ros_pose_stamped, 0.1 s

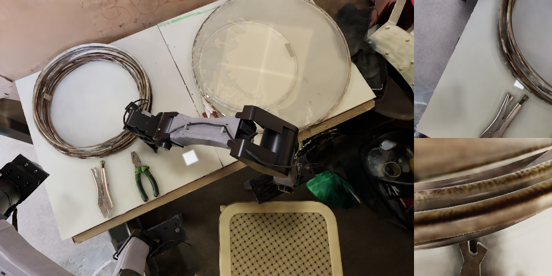R 322 82 23, 40 17 -90, 44 -90 3, 43. L 260 373 257, 41 18 -89, 42 -91 0, 80. Camera 70 10 796, 19 -9 -98, -42 -91 0
right_pose: {position: {x: 0.3220, y: 0.0824, z: 0.0231}, orientation: {x: -0.949, y: -0.223, z: -0.222, w: 0.037}}
right_gripper: {position: 0.0433}
left_pose: {position: {x: 0.2603, y: 0.3728, z: 0.2570}, orientation: {x: -0.950, y: -0.210, z: -0.224, w: 0.047}}
left_gripper: {position: 0.0802}

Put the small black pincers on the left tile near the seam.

right_pose: {position: {x: 0.3241, y: 0.0933, z: 0.0088}, orientation: {x: -0.950, y: -0.230, z: -0.206, w: 0.044}}
right_gripper: {position: 0.0439}
left_pose: {position: {x: 0.2603, y: 0.3728, z: 0.2570}, orientation: {x: -0.950, y: -0.210, z: -0.225, w: 0.046}}
